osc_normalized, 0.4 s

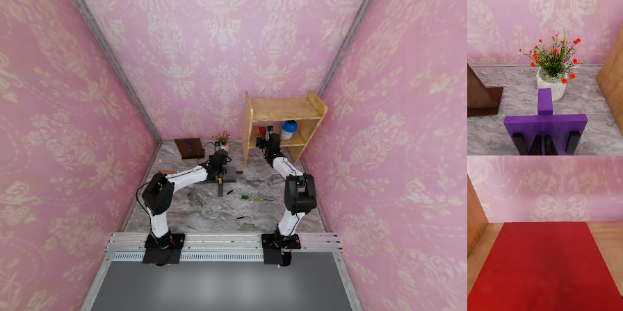R 554 -259 248, 96 5 -28, 5 -100 0, 92. L 465 41 186, 90 5 -42, 4 -100 -2, 4. Camera -111 -54 898, 62 0 -79, 0 -100 0

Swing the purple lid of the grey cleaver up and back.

[0.000, 0.000, 0.000, 0.000, 0.000, 0.000, -1.00, 0.003, -0.001, 0.001, 0.005, -0.006, 0.001, 0.93]
